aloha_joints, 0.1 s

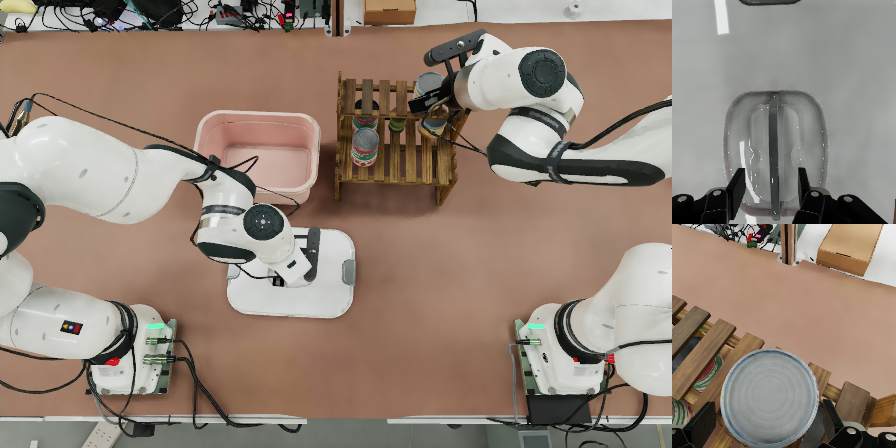R joints 72 -12 -42 -141 -37 165 37, 498 -199 295, 51 26 -82, 44 -90 -1, 90. L joints -13 15 -48 -151 35 157 2, 166 149 44, 1 2 -100, -100 8 -1, 48. Camera -78 6 1063, 33 1 -94, 0 -100 -1
[-0.226, 0.267, -0.838, -2.640, 0.611, 2.739, 0.035, 0.54, 1.264, -0.202, -0.727, -2.460, -0.642, 2.888, 0.647, 1.00]

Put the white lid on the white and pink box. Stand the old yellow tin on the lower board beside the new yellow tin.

[-0.246, 0.290, -0.826, -2.622, 0.621, 2.749, 0.003, 0.20, 1.284, -0.154, -0.751, -2.424, -0.595, 2.904, 0.604, 1.00]
